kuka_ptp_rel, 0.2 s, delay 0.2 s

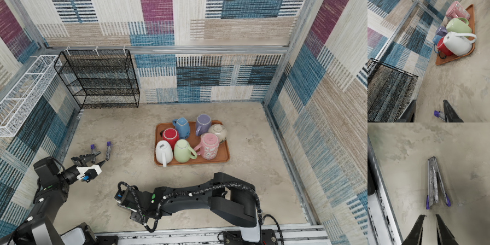R joints 77 109 69 -20 5 7, 117 132 49, 18 47 -87, 93 -37 0, 18. L joints 28 64 25 6 70 89, 289 281 174, 70 -69 -20, -49 -27 -83, 39. Camera -123 -58 883, 64 -1 -77, -3 -100 -2

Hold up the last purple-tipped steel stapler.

R: PTP_REL {A1 -2.29, A2 0.82, A3 0.79, A4 -0.53, A5 -2.65, A6 -5.62}
R: GRIP(18.0)
L: GRIP(39.8)
